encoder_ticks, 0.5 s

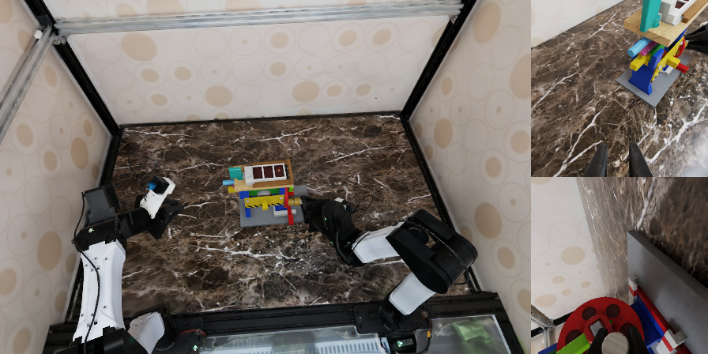R joints 35 95 22 49 10 107, 339 -107 71, 84 36 -40, -45 6 -89, 15. L joints 16 62 47 -40 50 48, 278 253 201, 57 -63 -53, -74 -67 0, 19. Camera -113 46 927, 54 -4 -84, -7 -100 0
2446,3127,2299,2608,2164,3269,15,2230,2754,2586,1589,2617,2591,19

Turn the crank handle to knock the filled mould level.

2475,3098,2307,2614,2126,3276,13,2230,2754,2586,1589,2617,2591,19
